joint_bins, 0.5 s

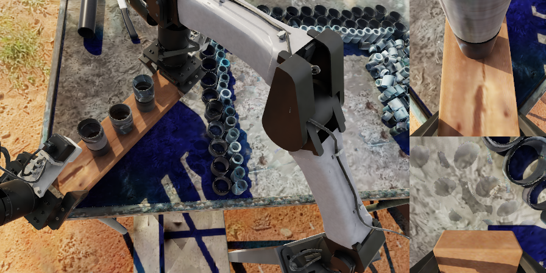R joints 28 143 132 -77 1 81, 432 -81 52, 2 1 -100, -80 -60 -2, 76. L joints -21 75 29 -10 20 27, 255 155 53, 36 -50 -79, -81 -58 0, 76. Camera 79 12 605, 34 -22 -91, -26 -96 13

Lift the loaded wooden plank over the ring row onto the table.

127 128 130 126 128 127 175 128 127 129 126 128 127 175
